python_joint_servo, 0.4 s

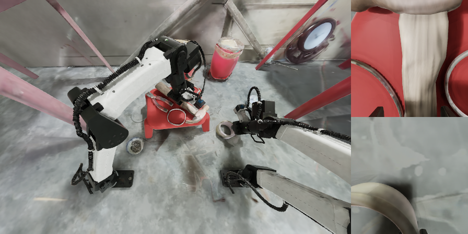R joints -7 72 32 -29 -5 -13, 248 -327 38, 36 4 -93, 10 -99 0, 13. L joints -44 129 135 -83 7 90, 329 -34 179, 6 -24 -97, -71 67 -21, 51. Camera 41 5 564, 47 0 -88, 0 -100 -1
right.servo_j([-0.129, 1.252, 0.551, -0.512, -0.085, -0.218])
right.gripper.move(0.013)
left.servo_j([-0.767, 2.256, 2.351, -1.455, 0.126, 1.569])
left.gripper.move(0.051)

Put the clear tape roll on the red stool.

right.servo_j([-0.134, 1.251, 0.729, -0.692, -0.075, -0.218])
right.gripper.move(0.000)
left.servo_j([-0.761, 2.160, 2.283, -1.432, 0.134, 1.573])
